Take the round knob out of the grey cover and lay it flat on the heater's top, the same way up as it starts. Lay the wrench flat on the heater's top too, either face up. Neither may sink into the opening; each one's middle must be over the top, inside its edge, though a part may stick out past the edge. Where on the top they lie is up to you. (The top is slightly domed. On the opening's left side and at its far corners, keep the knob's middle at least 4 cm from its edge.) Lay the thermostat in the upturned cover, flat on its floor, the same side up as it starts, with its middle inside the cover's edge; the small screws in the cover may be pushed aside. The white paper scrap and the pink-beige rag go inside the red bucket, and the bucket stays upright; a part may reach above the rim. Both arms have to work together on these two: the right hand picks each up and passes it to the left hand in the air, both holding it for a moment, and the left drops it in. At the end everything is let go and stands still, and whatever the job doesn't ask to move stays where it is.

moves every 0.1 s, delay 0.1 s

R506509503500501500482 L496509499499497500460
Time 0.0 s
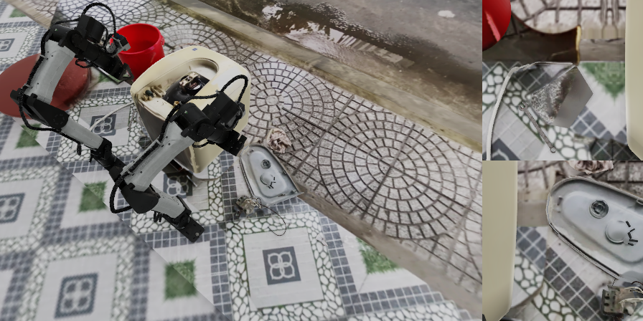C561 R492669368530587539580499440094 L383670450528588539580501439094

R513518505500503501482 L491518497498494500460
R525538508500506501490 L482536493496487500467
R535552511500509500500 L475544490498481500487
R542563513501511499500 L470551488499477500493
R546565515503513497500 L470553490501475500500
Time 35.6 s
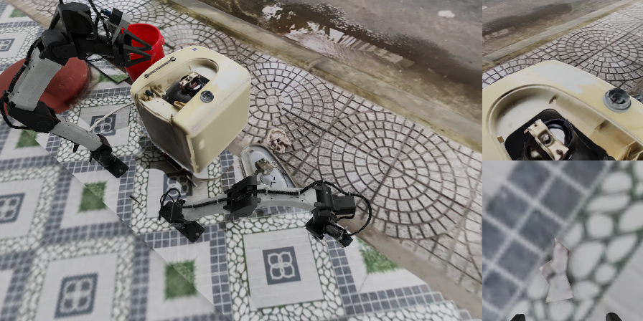C561 R579735299520593468426493434047 L430623418596526512513499401046

R518523496502493494500
R513522503502494496500
R510519505502495497500
R507518505502495498500
R505514505503496499500
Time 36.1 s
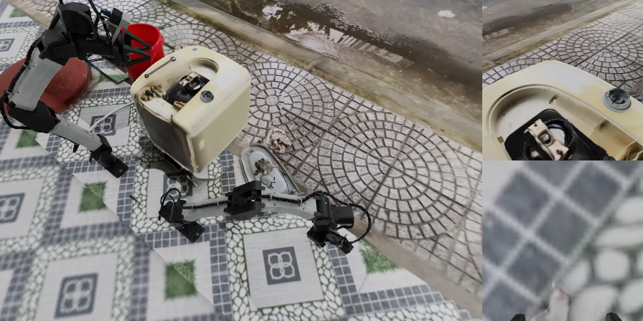C561 R583742295524591467427495431047 L430623418596526512513499401046

R504510505503496499500
R503508506503496499500
R502508506503496500500
R501508506503497500500
R500508506503497501500
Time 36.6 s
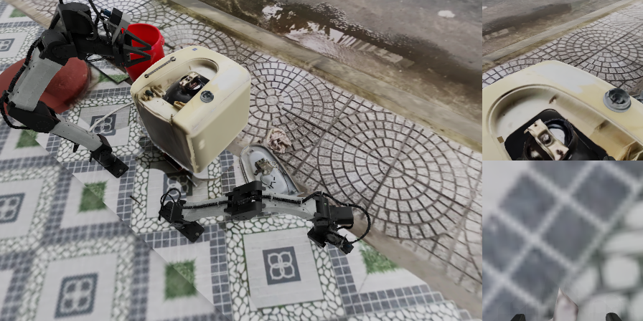C561 R584743295526591468428496431047 L430623418596526512513499401046

R499508505502497501460
R498507504502497501460
R495507502501498503472
R493507502501499504477
R493507502501500503477
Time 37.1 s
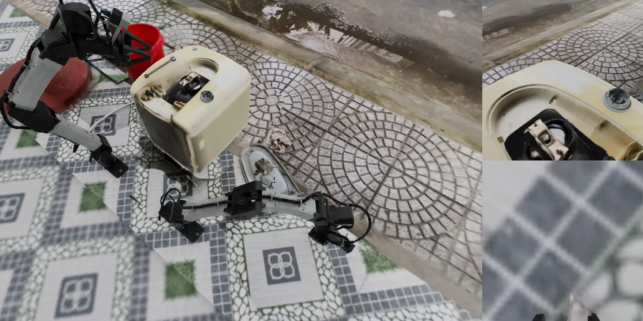C561 R585744296529591469430499429024 L430623418596526512513499401046

R493507502501500503477
R493500502501500504490
R493493502501500504490
R494479502501500504490
R495466501501500503490
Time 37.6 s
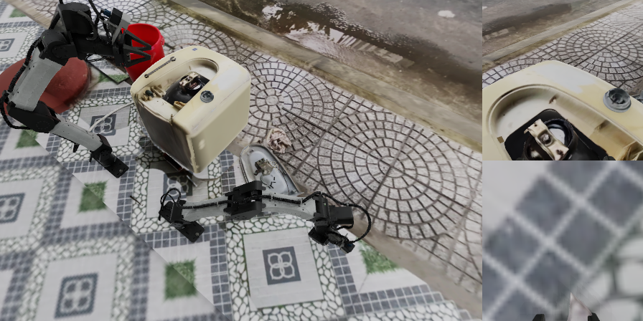C561 R585743296529591470430499429024 L430623418596526512513499401046

R498460500
R498459499
R496471499
R495482499
R496489499
